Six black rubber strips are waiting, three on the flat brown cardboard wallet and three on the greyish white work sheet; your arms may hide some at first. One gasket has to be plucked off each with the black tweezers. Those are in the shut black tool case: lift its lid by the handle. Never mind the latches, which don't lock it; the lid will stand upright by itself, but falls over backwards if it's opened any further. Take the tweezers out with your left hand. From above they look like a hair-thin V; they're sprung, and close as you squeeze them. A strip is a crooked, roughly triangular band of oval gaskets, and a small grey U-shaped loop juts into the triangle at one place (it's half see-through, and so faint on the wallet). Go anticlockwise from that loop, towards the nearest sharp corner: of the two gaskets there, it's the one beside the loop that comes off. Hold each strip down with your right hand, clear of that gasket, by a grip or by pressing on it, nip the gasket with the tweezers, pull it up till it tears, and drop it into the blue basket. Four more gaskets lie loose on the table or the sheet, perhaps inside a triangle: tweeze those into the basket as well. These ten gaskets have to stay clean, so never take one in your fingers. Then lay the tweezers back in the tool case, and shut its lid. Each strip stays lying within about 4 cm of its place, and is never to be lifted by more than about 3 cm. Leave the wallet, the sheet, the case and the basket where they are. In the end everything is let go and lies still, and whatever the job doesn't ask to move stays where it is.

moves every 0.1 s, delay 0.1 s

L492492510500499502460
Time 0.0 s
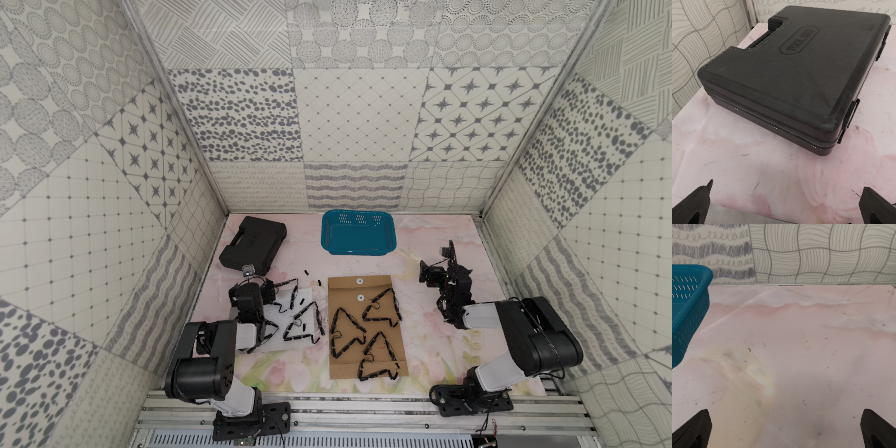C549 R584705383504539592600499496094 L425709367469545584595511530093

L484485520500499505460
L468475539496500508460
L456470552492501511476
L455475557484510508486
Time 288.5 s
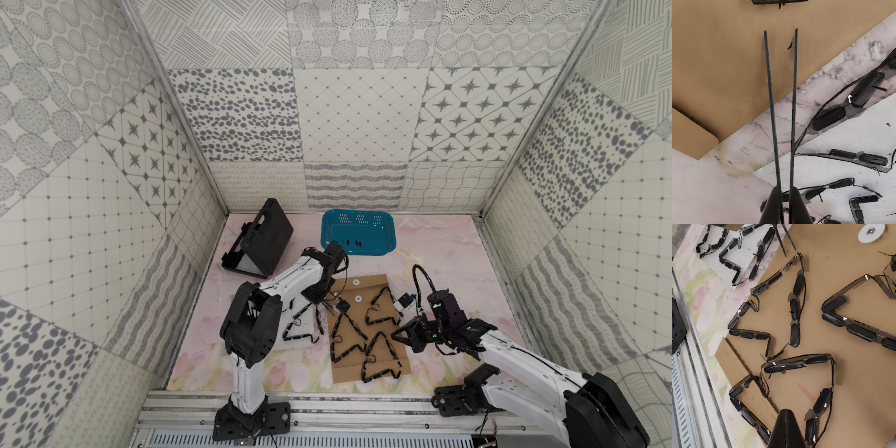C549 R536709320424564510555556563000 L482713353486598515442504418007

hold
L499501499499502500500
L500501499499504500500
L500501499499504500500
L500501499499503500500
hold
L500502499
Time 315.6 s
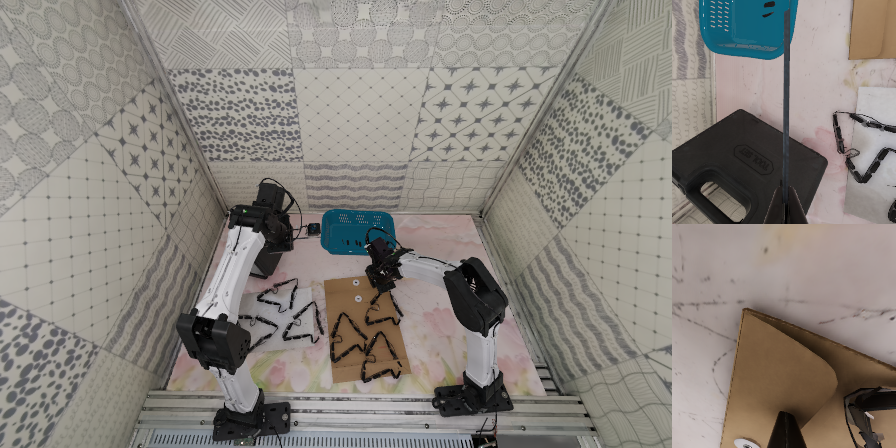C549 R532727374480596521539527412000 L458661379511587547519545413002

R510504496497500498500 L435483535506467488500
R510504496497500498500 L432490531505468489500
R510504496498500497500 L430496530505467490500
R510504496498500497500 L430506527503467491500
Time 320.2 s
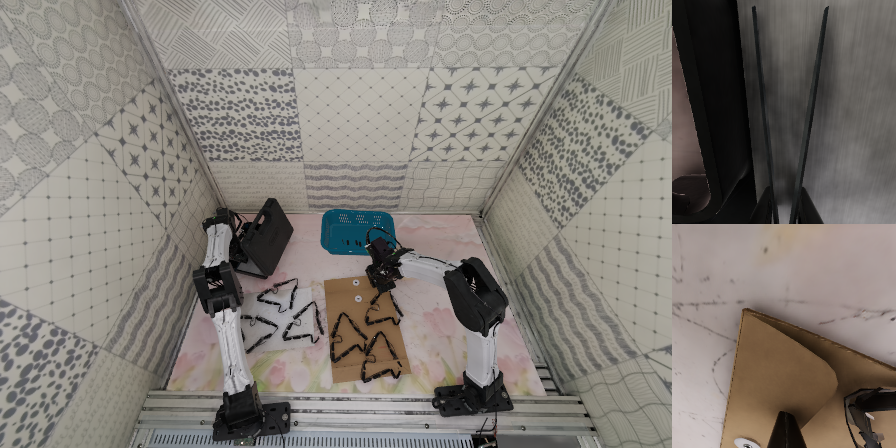C549 R532727374480596520539527412000 L408724400502600509596500473016

R510499496498500497500 L496489517520499496500
R510499496498500497500 L497487520527499494500
R510500496498500497500 L497486522532500494500
R510499496498500497500 L498486519533501495500
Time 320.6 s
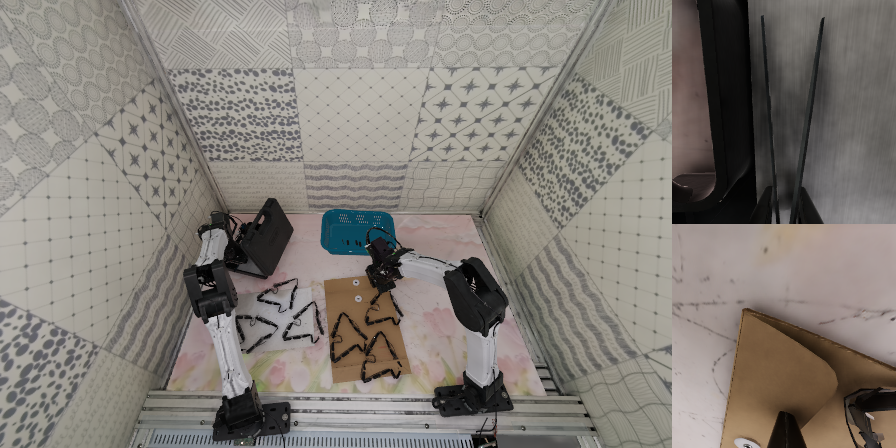C549 R532727374480596520539527412000 L408723400509596526597498475016

R510499496498500497500 L500485517532502496500
R510499496498500497500 L501487515526502497500
R510499497498500497500 L502489513521502498500
R510500496498500497500 L502489512514502500500
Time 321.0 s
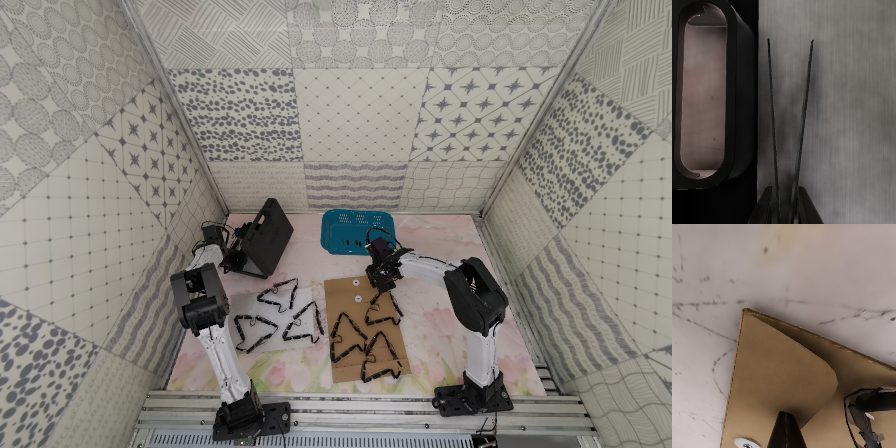C549 R532727374480596520539527412000 L407723400515586548597498474016

R510499496498500497500 L502489510509502501500
R510499496498500497500 L501489506505501501500
R510500496498500497500 L501490504503501501500
R510500496498500497500 L501490503503501501500
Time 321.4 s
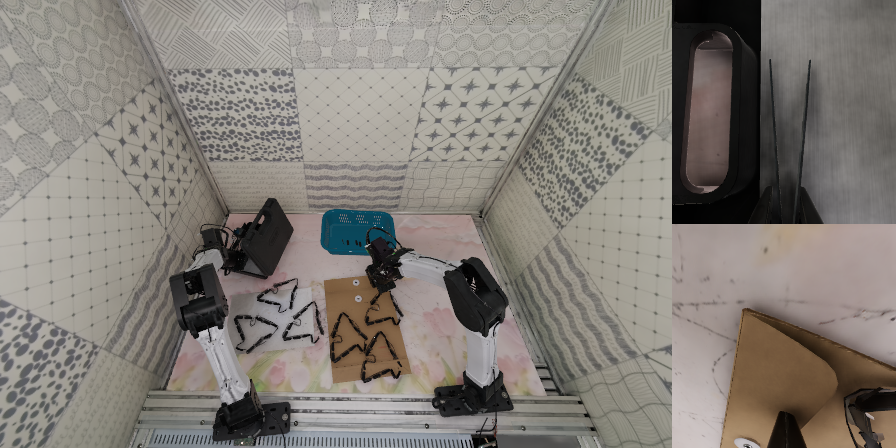C549 R532727374480596520539527412000 L408723401515584553596499474016

R510499496498500497500 L501490503
R510499496498500497500 L501490503
R510499496498500497500 L501490502
R510499496498500497500 L500490502
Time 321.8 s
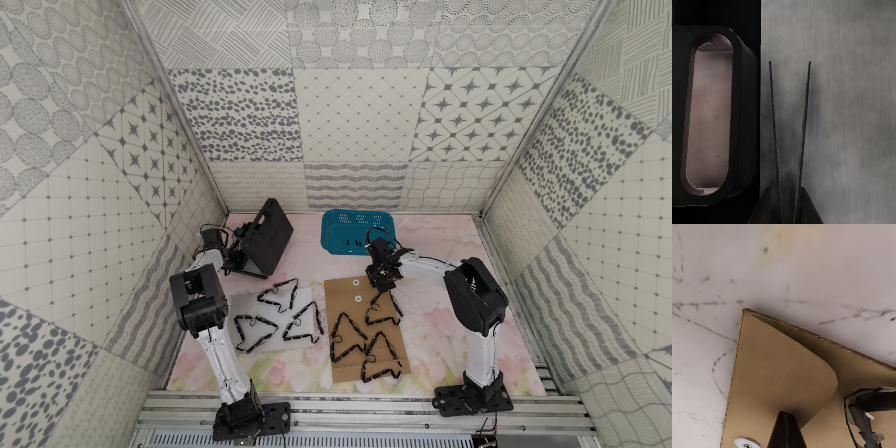C549 R532727374480596520539527412000 L408723401515583553596499473016

R510500496498500497500 L500490502
R510500496498500497500 L500491502
R510499496498500497500 L500491502
R510499496498500497500 L499493502
R510499496498500497500 L499495501
R510500496498500497500
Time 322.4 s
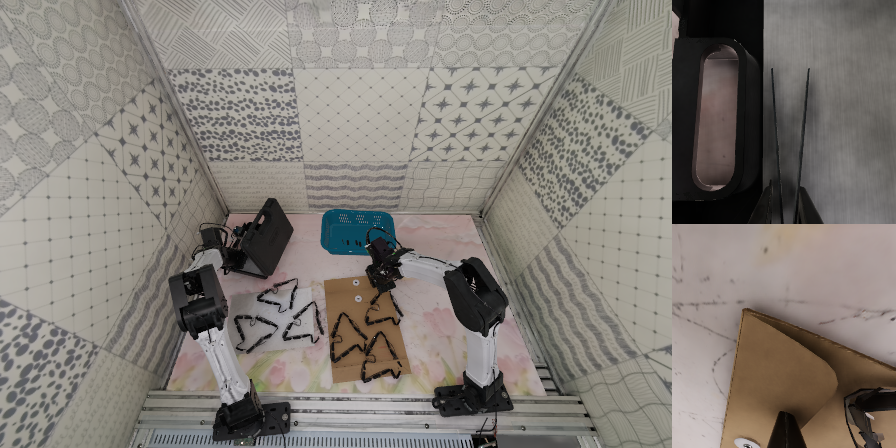C549 R532727374480596520539527412000 L408720402515583554596500473016

R510500496498500497500
R510499496498500497500
R510498496498500497500 L501503501
R510498496498500497500 L502506501499500500500
R510497496498500497500 L503509501498500499500
R510496496498500497500 L503512501
R510495496498500497500 L503512501
R510494496498500497500 L502512501
R510493496498500497500 L502512500
R510492496498500497500 L502512500
R510492496498500497500 L502512501497500499495
R510492496498500497500 L502512501497500499495
R510492497498500497500 L502511501498500499495
